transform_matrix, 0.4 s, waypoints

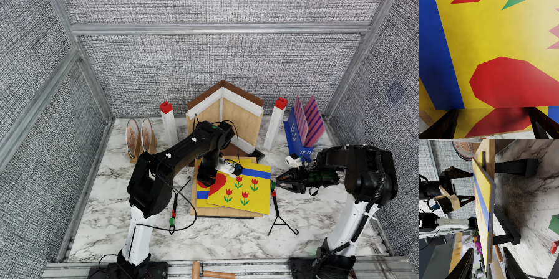R 282 -203 111, 5 97 -23, -2 -23 -97, 35. L 318 59 111, 1 2 -100, -97 26 -1, 84. Camera -151 66 873, 65 -1 -76, -2 -100 0
right matrix: 0.999 -0.015 0.050 0.282 -0.052 -0.228 0.972 -0.203 -0.004 -0.974 -0.229 0.111; gripper: 0.035
left matrix: -0.257 -0.966 0.012 0.318 -0.966 0.257 0.019 0.059 -0.022 -0.007 -1.000 0.111; gripper: 0.084

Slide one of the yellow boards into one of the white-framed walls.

right gripper: 0.036
left matrix: -0.247 -0.969 -0.007 0.312 -0.969 0.247 0.020 0.064 -0.018 0.011 -1.000 0.131
